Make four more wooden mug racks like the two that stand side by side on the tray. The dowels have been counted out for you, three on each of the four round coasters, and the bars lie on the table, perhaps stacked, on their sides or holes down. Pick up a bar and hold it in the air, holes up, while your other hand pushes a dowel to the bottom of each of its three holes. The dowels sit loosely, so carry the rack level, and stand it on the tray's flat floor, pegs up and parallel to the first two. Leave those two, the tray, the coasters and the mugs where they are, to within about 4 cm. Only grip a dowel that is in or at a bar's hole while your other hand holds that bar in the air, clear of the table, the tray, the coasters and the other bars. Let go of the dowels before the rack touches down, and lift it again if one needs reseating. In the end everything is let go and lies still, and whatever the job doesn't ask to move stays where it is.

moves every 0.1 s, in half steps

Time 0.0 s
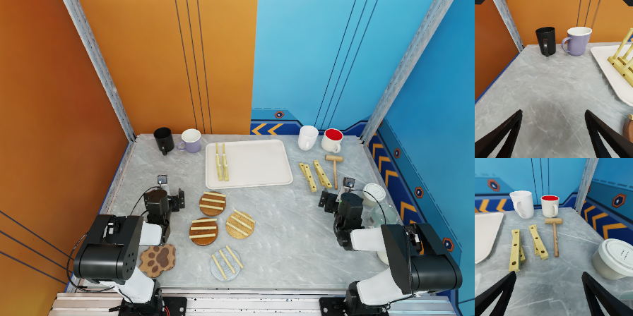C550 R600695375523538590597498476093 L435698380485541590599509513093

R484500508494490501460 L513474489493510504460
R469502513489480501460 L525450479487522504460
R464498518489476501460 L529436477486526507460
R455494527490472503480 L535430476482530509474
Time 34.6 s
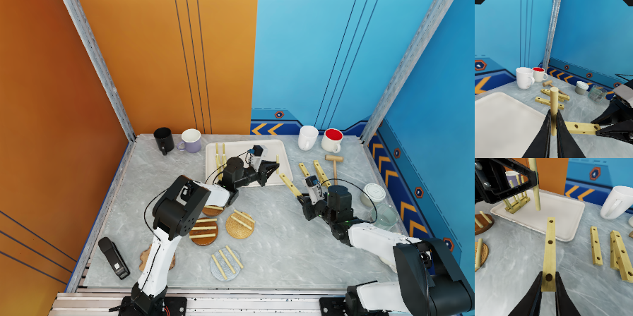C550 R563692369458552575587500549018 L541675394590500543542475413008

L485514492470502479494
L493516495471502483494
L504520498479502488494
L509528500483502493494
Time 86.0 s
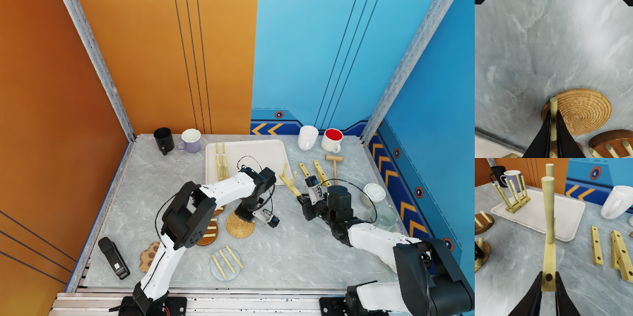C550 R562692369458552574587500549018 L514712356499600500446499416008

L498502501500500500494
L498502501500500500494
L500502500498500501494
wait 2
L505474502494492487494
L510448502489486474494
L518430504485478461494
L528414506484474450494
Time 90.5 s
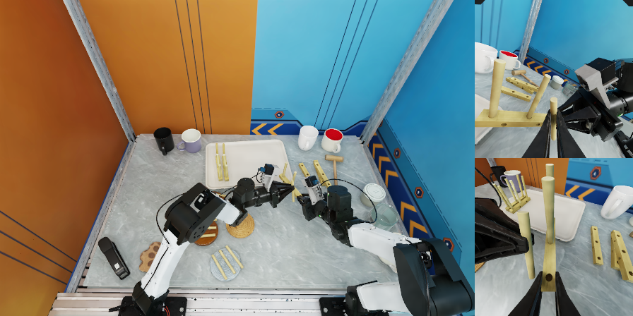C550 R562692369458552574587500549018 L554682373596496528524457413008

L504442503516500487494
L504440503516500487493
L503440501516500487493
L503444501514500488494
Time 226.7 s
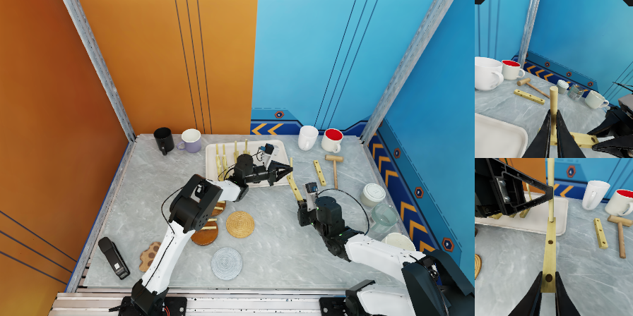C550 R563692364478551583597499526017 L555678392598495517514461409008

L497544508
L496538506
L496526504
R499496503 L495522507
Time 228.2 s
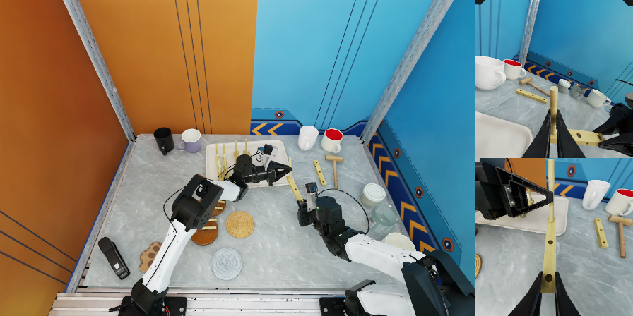C550 R563693364478551583596499526017 L554681393599495516513462408008

L496520502493500504494
L497520504495498503494
L497518504495498503494
L497516504496498504494
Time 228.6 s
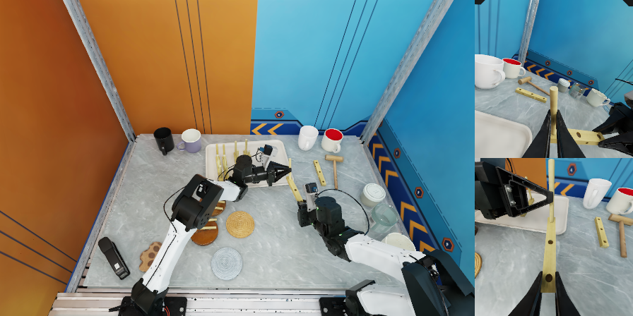C550 R563693364478552583596499526017 L554682393599495516513462409008

R499496503 L497514504
R499496503 L497512504
R499496503 L497512504
R500494504 L497510504
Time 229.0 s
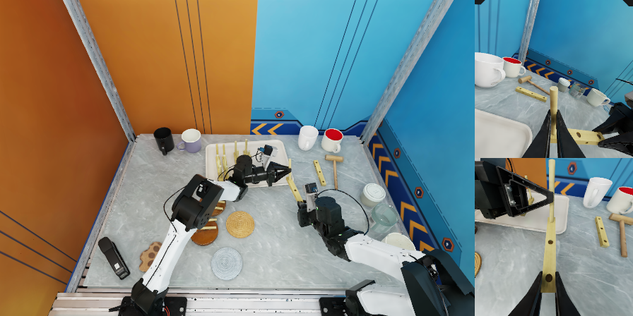C550 R563693364478552582596499527017 L554682393599496516513461409008

R500492504 L497508504
R500492504 L497508504
R500492504 L497506504
R500492504 L497506504
R502492504 L498504501503498501494
R502492504 L501504497506498504494
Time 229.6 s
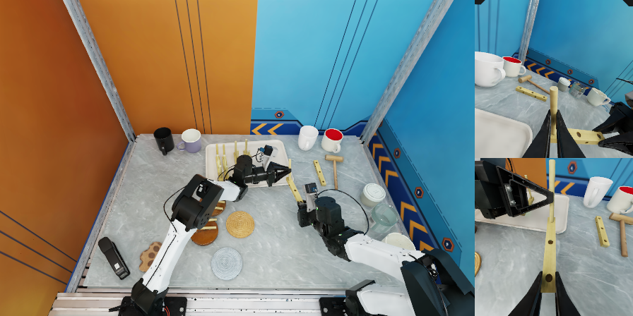C550 R563694364478553582596499527017 L554683393599496516513461409008

R502492504 L503502492516498505494
R499492503 L504502487526498507494
R500490504 L504498482534498510494
R498488505 L506492481538498510494
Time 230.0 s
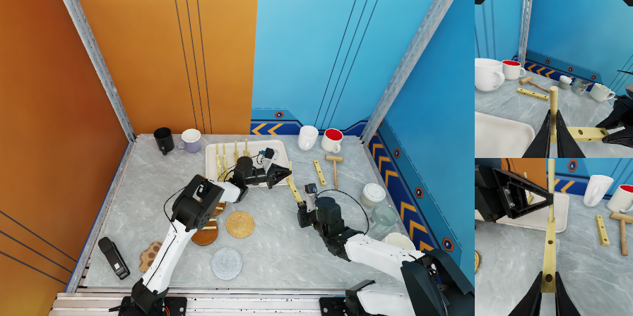C550 R563694363478554582596498527017 L555683392599497515514473405008

R498488505 L506490481538496510494
R498488505 L506488481537498511494
R498488505 L507486483534498510494
R500490504 L511482486532498511494
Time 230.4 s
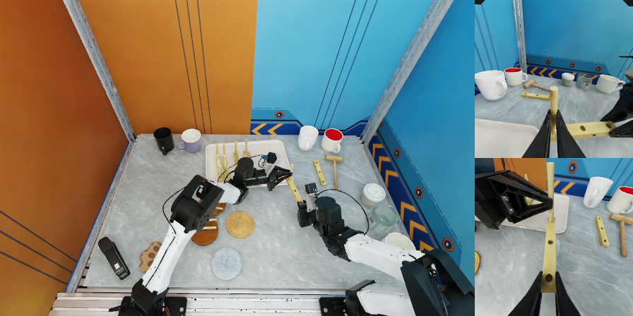C550 R563694364478553582596498527018 L555683390599498516515492402008

R500492504 L510484488521500507494
R501494502 L509488491512500505494
L507490492
L505492493
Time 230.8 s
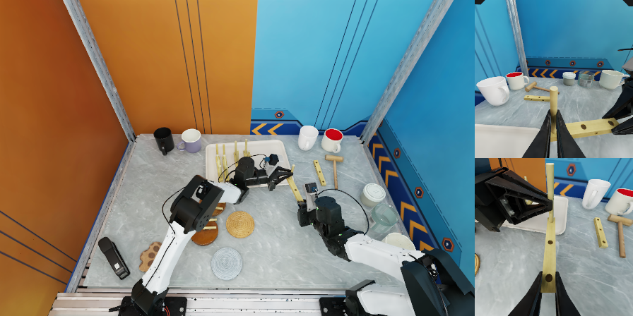C550 R563693364479552583597498526018 L556682389599499516516501401008

L505492493
L505492493
L505492493
L505490493
L504492494496500502522
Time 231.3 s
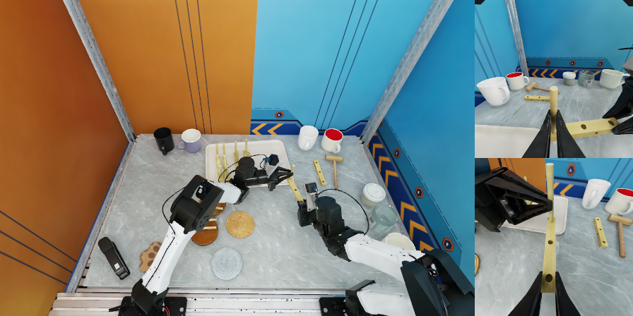C550 R563693364479552583597498526018 L556682389599499516516502401008

L504492494496500502522
L505490493496500500517
R500526491489498496490 L507470492
R500526491489498496490 L506472490
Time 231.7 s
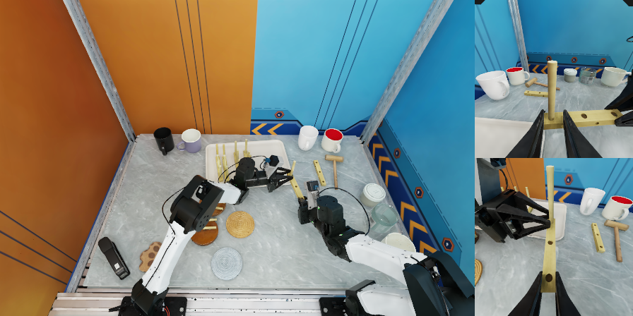C550 R563690365478547586597499525018 L555685390598503517517499402028

R500524491489498496490 L506472490
R500524491489498496490 L488472486502504499500
R500524491489498496490 L469472482504504504500
R500524491489498496490 L445472476504506516500
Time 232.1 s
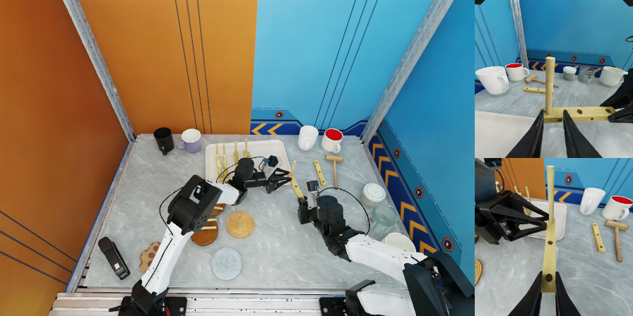C550 R562689365478547586597499525018 L553686388598507518518495402028

R500524491489498496490 L428468478507506523500
R502528490489498496490 L418466474508508530500
R503530487488500495490 L417468468510510533500
R504526489489500496490 L437478469510512529500
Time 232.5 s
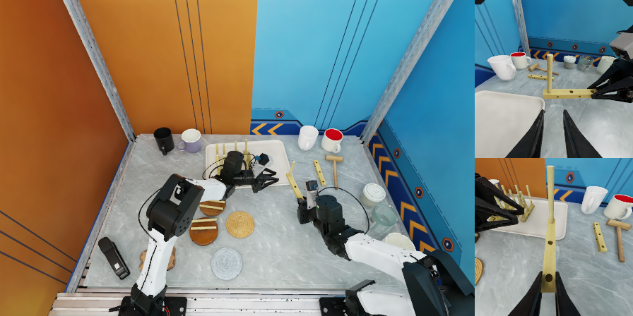C550 R562691365478549584597499526018 L539683385595524519520496402028

R504518491494500496490 L439494459507514532500
R504512496 L436508454504514536500
R503508496 L442510455503514532500
R503506496 L438504457504512531500
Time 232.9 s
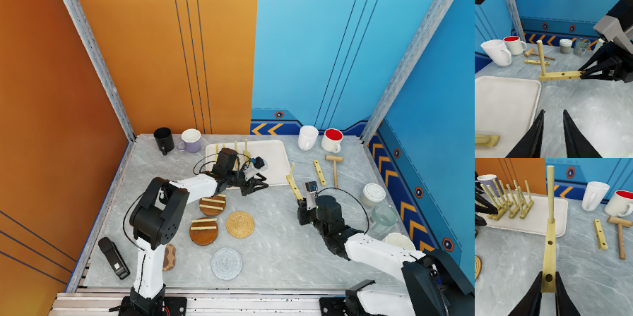C550 R562692365478551583597499526018 L530685379590542514517497401028

R503504496 L434504457504512534500
R503504496 L440504461504510531500
R503504496 L435502459505510533500
R503504496 L431504456504510536500
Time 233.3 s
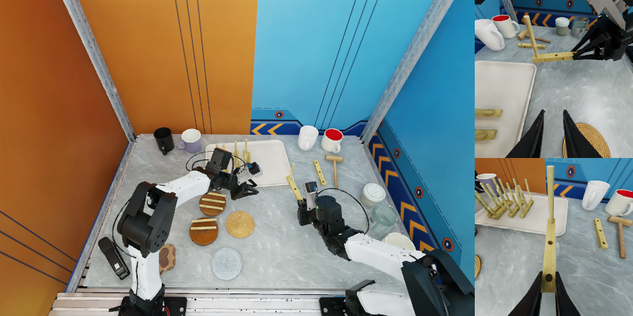C550 R563692364478551583597499526018 L520687372581558511515498401028

L438504462504508531500
L434506462503508532500
R501496502 L428508460502508535500
R501496502 L438506466502508530500
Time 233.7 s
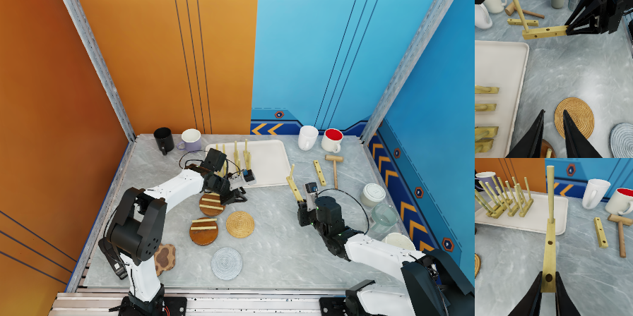C550 R563693364478552583597499526018 L509689365569572508513498401028

R499496503 L435506463503508532500
R498496501 L431506461502508535500
R498496501 L438504466502508530500
R501496502 L434504466501508533500
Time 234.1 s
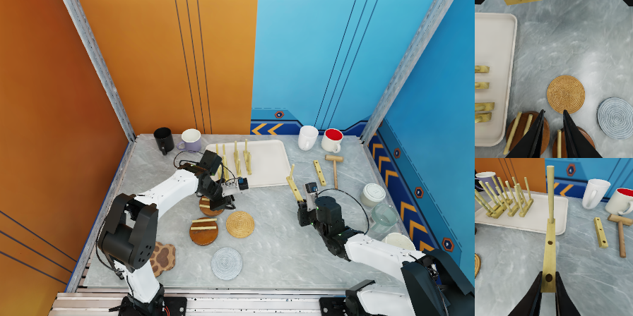C550 R563693364478552583597499526018 L499691359554584505511499401028

R501496502 L428506464502508535500
R501496502 L437506469502508530500
R498496501 L435508468500506536500
L436510470500506536500
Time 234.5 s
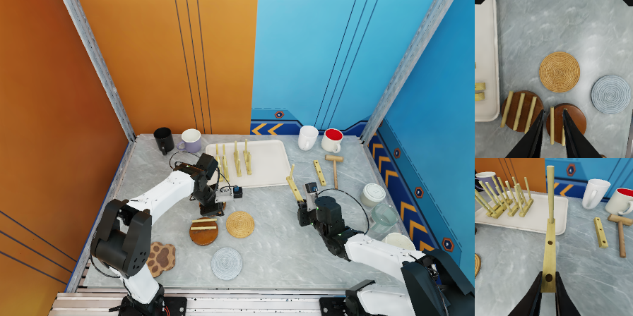C550 R563693364478552583597499526018 L489693353537593503509499400028

R501496502 L449510479501506529500
R501496502 L453512479499506530500
R501496502 L461510484501506529500
R501496502 L465512484501506529500
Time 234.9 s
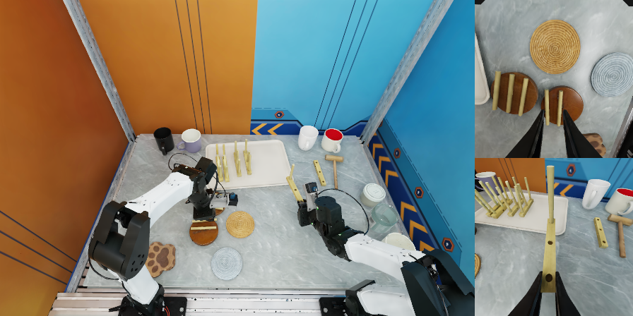C550 R563693364478552583597499526018 L480696349521598501509499400028

L475508490501506520500
L482506491502506517500
L487504496503506514500
L490506494502506513500
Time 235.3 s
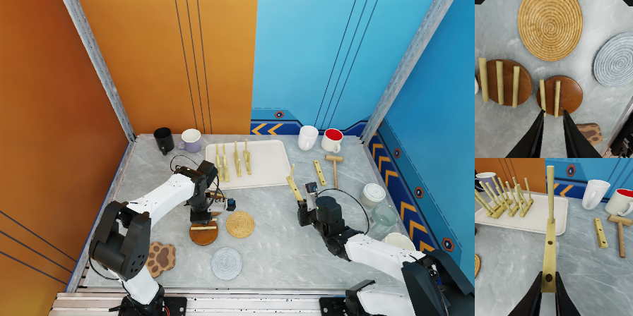C550 R563693364478551583597499526018 L475698347509600500508499400028

L493504495501506511500
L494506496501504511500
L494506496499504512500
L496508496499504512500
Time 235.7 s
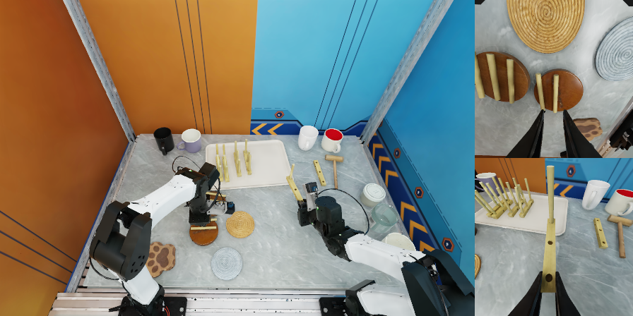C550 R563693364478551583597499526018 L473698346502600500506500400028

L499506498499504507500
L504506498
L507506501
L509506500
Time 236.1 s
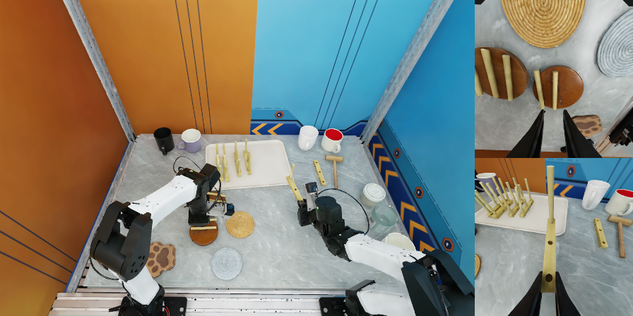C550 R563693364478551583597499526018 L472699346498600500505500400028

L512506501
L512506501
L510504502
L508504503
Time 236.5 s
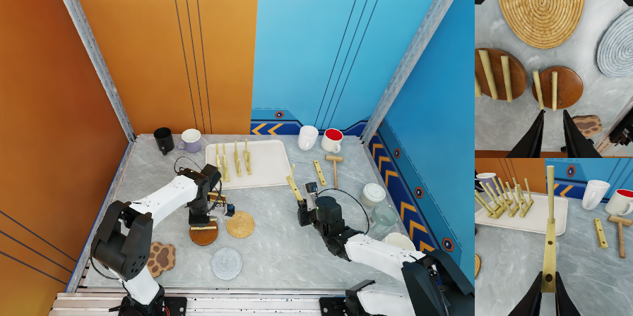C550 R563693364478551583597499526018 L472699345498600499505500400028

L508502503
L508500503
L506498504
L506498504
